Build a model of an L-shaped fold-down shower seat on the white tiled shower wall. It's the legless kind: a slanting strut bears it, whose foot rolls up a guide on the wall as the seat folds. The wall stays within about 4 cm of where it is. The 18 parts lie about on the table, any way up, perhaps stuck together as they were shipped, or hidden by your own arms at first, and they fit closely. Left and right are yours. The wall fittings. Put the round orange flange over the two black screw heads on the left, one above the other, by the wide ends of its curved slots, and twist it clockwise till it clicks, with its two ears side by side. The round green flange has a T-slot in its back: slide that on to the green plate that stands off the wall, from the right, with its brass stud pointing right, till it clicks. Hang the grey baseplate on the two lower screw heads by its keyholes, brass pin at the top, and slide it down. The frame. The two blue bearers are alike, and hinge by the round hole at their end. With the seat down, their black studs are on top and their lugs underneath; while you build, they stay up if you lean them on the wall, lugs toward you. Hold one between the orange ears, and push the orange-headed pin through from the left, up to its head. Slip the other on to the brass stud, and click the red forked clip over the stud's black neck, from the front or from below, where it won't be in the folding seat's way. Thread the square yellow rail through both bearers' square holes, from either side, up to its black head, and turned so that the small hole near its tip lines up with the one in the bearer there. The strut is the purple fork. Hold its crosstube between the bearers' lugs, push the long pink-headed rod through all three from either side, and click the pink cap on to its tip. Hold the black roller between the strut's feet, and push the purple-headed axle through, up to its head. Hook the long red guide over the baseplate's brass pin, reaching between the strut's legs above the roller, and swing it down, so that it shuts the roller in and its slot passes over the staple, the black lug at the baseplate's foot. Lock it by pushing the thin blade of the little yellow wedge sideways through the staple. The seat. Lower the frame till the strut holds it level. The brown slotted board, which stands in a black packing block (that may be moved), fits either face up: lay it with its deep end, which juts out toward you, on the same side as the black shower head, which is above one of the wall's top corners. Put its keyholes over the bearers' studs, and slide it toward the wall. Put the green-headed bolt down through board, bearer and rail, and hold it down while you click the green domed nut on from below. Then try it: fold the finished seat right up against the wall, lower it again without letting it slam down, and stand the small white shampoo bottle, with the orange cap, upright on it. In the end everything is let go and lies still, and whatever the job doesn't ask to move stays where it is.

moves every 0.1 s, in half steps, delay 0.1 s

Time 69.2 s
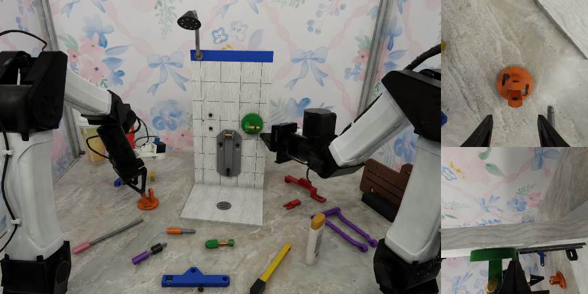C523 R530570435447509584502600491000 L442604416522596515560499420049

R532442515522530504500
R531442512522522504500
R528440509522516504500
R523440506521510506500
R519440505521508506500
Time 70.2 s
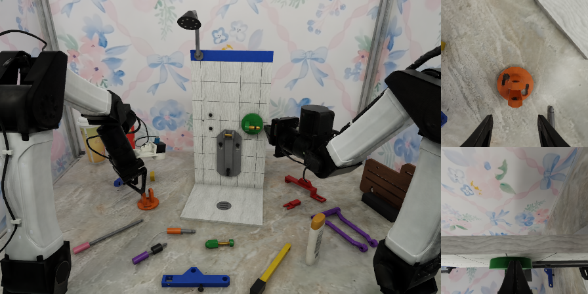C523 R533563436458501591501600500000 L442604416522596515560499420049

R502496501
R500500503
hold
hold
hold
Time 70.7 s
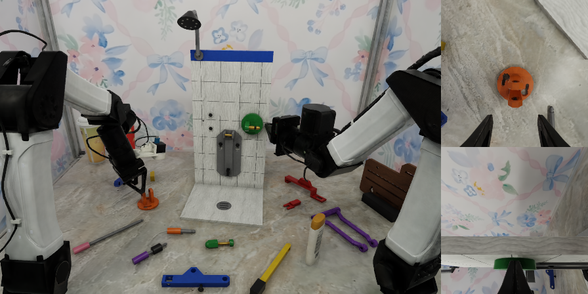C523 R533562437458500591501600500000 L442604416522596515560499420049

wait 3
R500504500
R496508502
R493512505499500502500
R488512506
R483514505
R479512501497496500500
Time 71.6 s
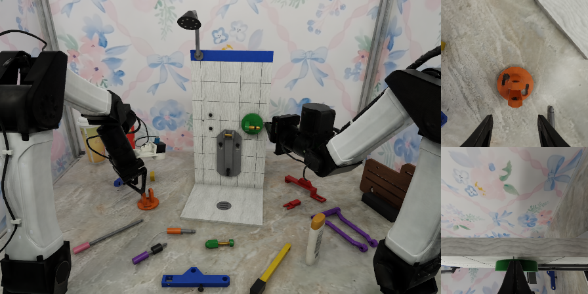C523 R533562437458500591501600501000 L442604416522596515560499420049

R474510497499494502500
R468508492499492502500
R466512491497490500500
R465512490497488500500
R459512488497486500500
